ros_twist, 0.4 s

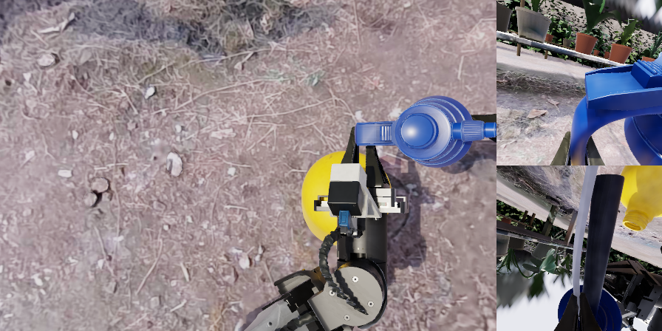R 356 -163 350, 30 89 -35, -91 15 -39, 4. L 344 -43 338, 99 -3 13, -6 -96 27, 14. Camera 190 27 929, 20 11 -97, 0 -99 -11

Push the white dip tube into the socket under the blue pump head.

right_twist: {linear: {x: -0.007, y: 0.009, z: 0.020}, angular: {x: 0.00, y: 0.00, z: 0.00}}
right_gripper: {position: 0.000}
left_twist: {linear: {x: 0.000, y: 0.000, z: 0.000}, angular: {x: 0.00, y: 0.00, z: 0.00}}
left_gripper: {position: 0.000}
